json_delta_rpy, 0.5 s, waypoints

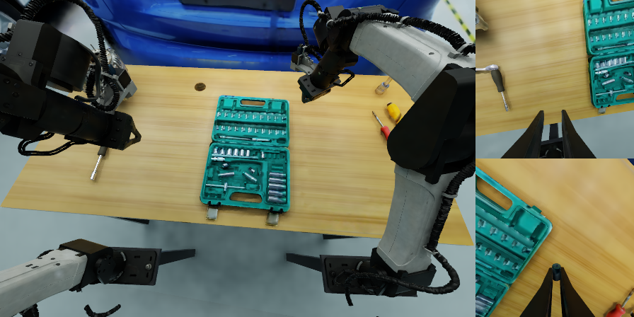R 479 -197 85, 15 10 -98, 53 -85 0, 11. L 270 250 187, 33 -9 -94, -22 -98 2, 25. Camera 56 -3 548, 42 3 -91, 3 -100 -1

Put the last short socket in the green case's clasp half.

{"right": {"position": {"x": -124.4, "y": 115.8, "z": 14.9}, "rotation": {"roll": -0.1, "pitch": -1.6, "yaw": 19.1}, "grip": 0.00}, "left": {"position": {"x": -5.5, "y": 8.5, "z": -5.5}, "rotation": {"roll": 0.7, "pitch": 0.0, "yaw": 2.4}, "grip": 0.28}}
